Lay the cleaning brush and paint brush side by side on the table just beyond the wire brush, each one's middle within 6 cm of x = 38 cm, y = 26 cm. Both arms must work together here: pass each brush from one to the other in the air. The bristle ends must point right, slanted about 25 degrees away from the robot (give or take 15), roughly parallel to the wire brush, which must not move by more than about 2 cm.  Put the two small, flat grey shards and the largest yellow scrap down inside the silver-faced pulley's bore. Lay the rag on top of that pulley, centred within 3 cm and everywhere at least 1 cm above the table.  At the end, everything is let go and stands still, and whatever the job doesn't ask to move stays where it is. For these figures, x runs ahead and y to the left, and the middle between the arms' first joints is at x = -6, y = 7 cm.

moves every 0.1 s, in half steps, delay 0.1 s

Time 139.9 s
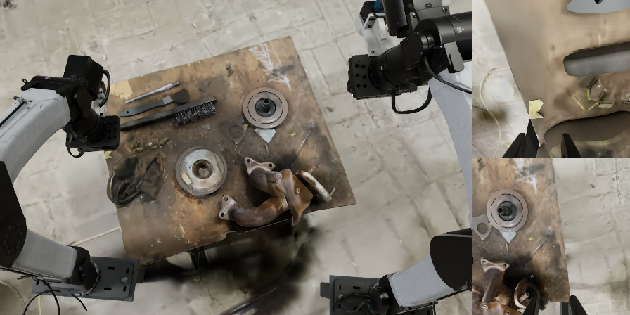C572 R557654332490596526599507514026 L430702321501600501600499503030

hold
L500496500
L500496502
L500496502
hold
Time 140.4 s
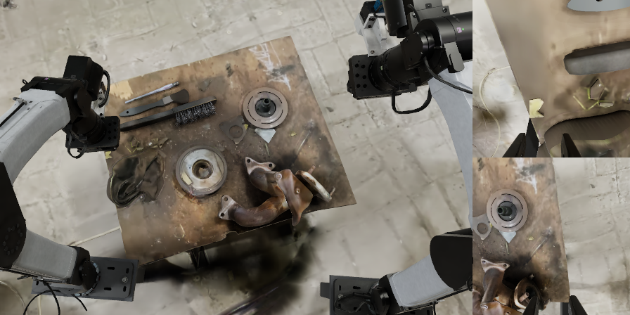C572 R557654332490596526599507514026 L430702321501600501600499504030

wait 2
L500502500
L500506500
L496520502500502500500
L492534499
L492542501498504500500
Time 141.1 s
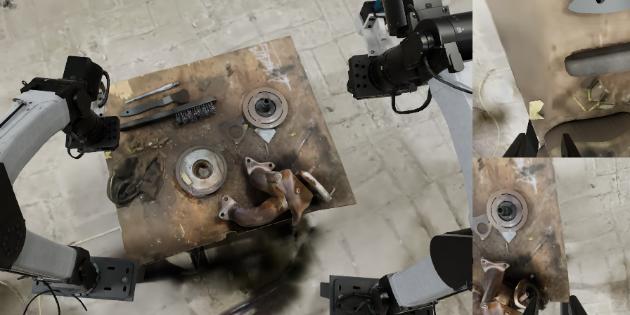C572 R557654332490596526599507514026 L430703321501600502600499504030

L492546501498506500500
L496542504498506500500
L498538502498506500500
L500532502
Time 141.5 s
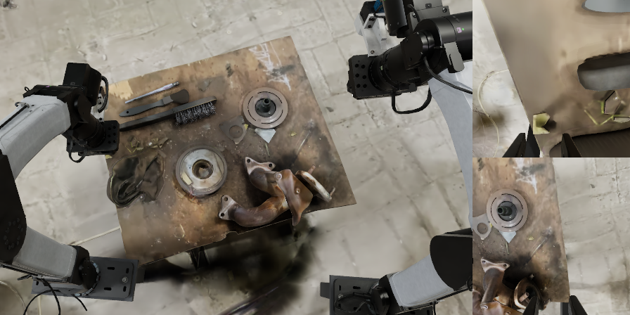C572 R557654332490596526599507514026 L428707321501600503600499504030

L502530500
L500530498
L500530498494504501500
L500526496494504501500
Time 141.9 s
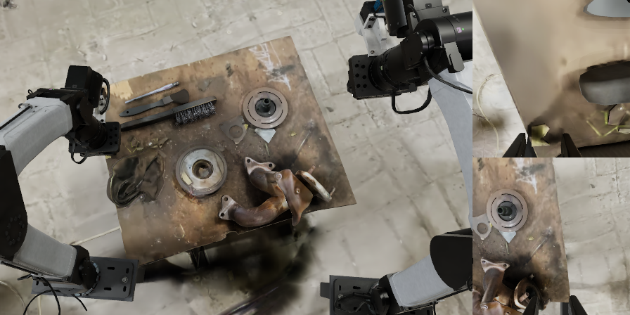C572 R557654332490596526599507514026 L428710322501600504600499503030

L500524496494504501500
L500518496
L501518494
L501516492494504501476
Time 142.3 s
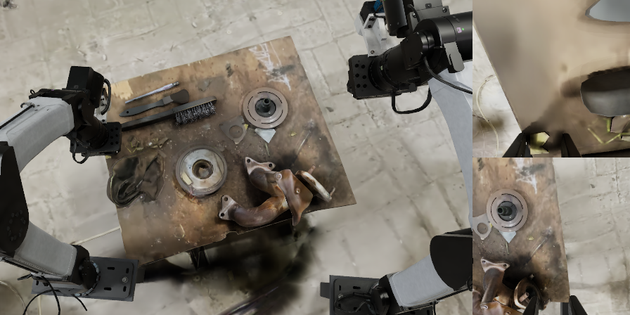C572 R557654332490596526599507514026 L428711322501600504600499503030

L501518492494504501476
L501514492494502499488
L503510492494502499494
L503494492494502499494
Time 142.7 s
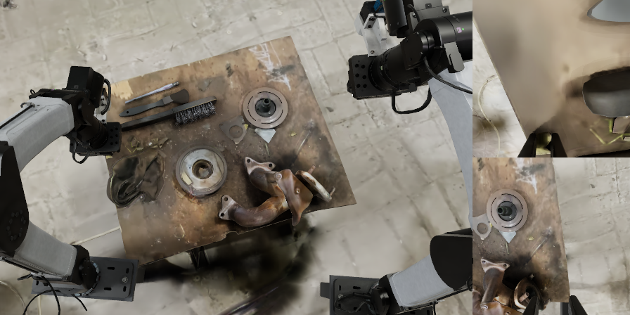C572 R557654332490596526599507514026 L428711322500600504600499502014

L503480492496502500494
L513456491
L523432490496500500490
L555410491
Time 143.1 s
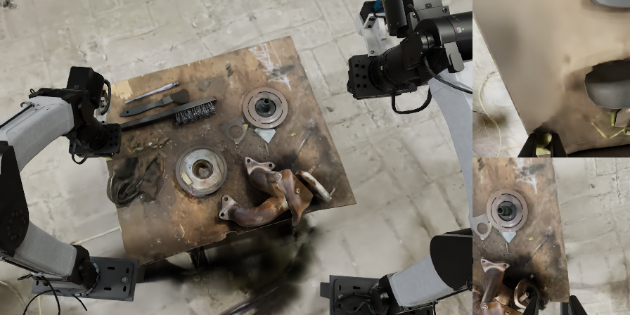C572 R557654332490596526599507514026 L428710321500600500600500502014

L583396488504494498490
L615402474502490498490
L630414464500486500490
L641436457498482500490
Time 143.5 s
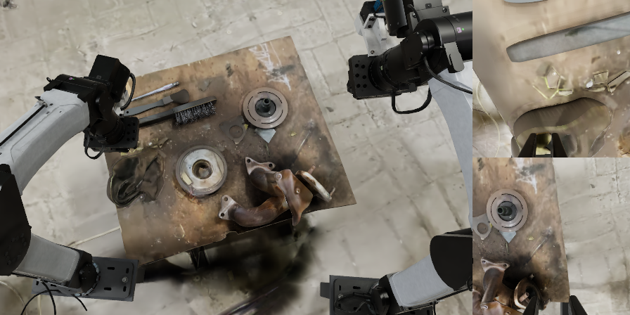C572 R557654332490596526599507514026 L443698320501600502600499497014

L645450457498478500490
L638476459498476500490
L634498464498474502490
L607514472498474502490
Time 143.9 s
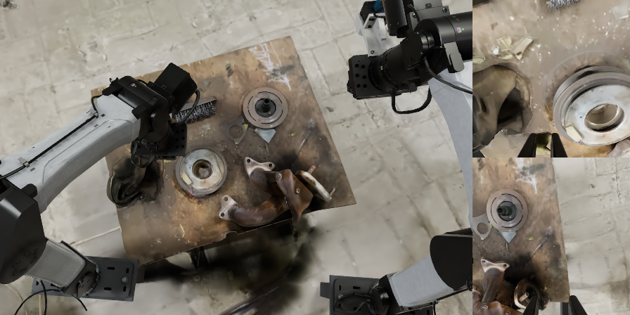C572 R557654332490596526599507514026 L468693313502600502600499498014

L586516482500476502490
L551506495502480500490
L530496507504484498490
L515488511506488497490
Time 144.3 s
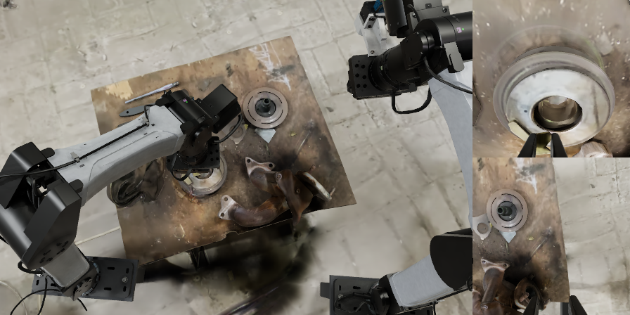C572 R557654332490596526599507514026 L481698308499600499600501504014

L511484511506490497490
L509486509504494496490
L509486509504494498490
L507486507504496498490
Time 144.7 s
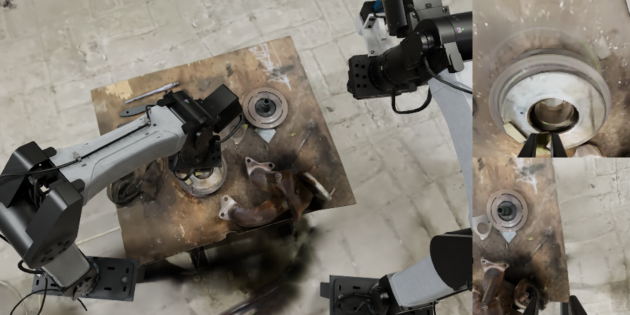C572 R557654332490596526599507514026 L482698308500600499600500507014

L505486507
L500492504
L498494502
L498496500
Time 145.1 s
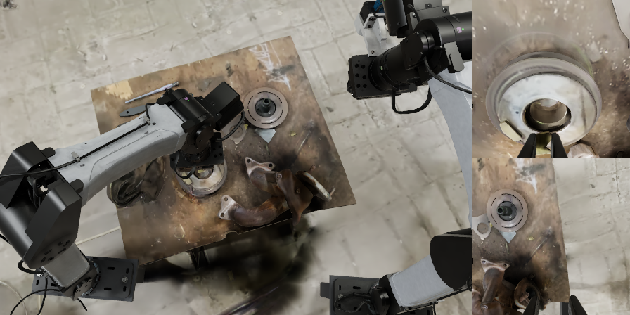C572 R557654332490596526599507514026 L483696310501600501600499509014

L496496500
L496496500
hold
hold
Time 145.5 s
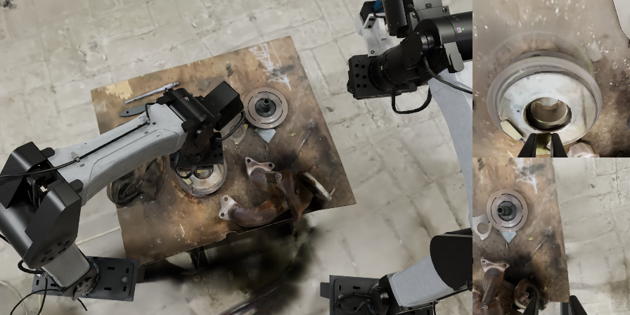C572 R557654332490596526599507514026 L482696309501600500600499509014

hold
hold
hold
L502502500
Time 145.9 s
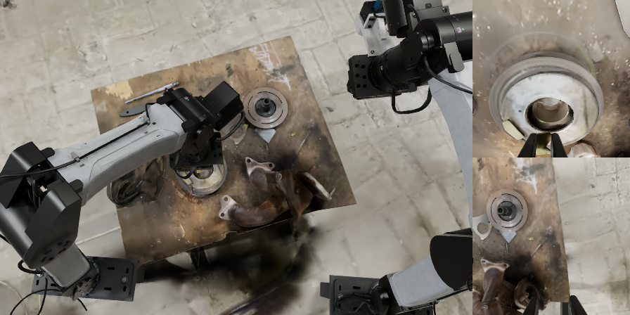C572 R557654332490596526599507514026 L482696310500600501600500509014

L502504500
L506516501
L508528501
L510536499
L508544497
L501548494
L499546494
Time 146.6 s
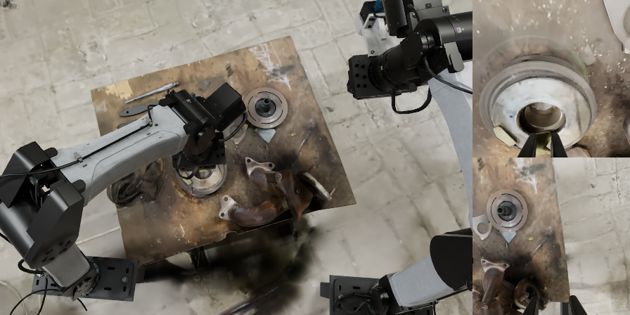C572 R557654332490596526599507514026 L484698310502600503600498508014

L496540496
L498536496
L496532496
L495530493
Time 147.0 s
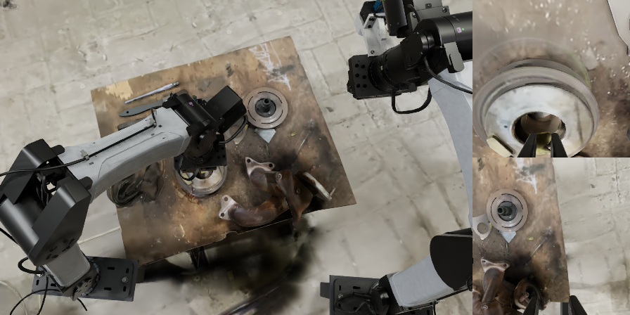C572 R557654332490596526599507514026 L484700310502600503600498509014

L495528491496500504514
L493526491496500504507
L493516491496500504505
L493508491
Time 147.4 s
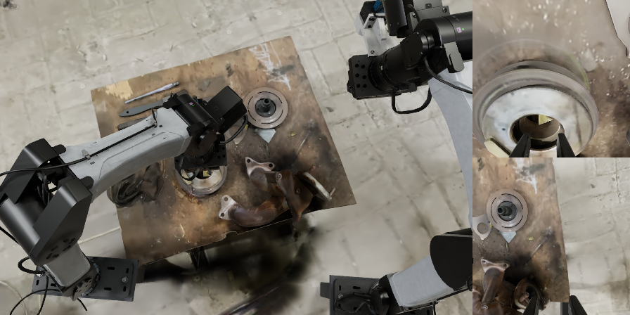C572 R557654332490596526599507514026 L484701311502600503600498509022

L485484491498502504500
L475464488
L442442481502508502540
L416422476506514501540
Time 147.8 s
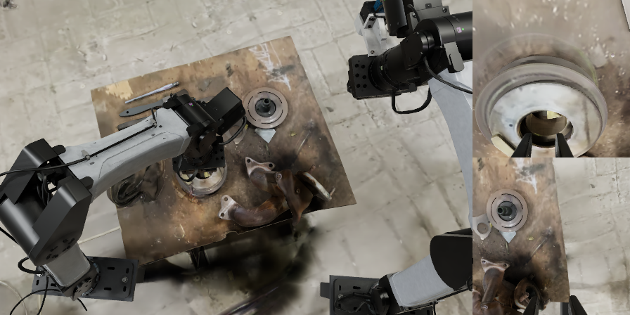C572 R557654332490596526599507514026 L483700309500600501600500508030

L376428469508518499540
L349450460506522503535
L340486453503526506525
L343508455503528506509
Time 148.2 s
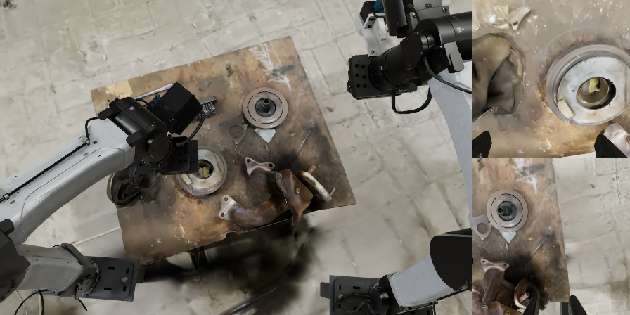C572 R557654332490596526599507514026 L464688305503600507600497504089

L371528464504530504500
L396538472504530502500
L441532487504528500500
L472524497506524499500
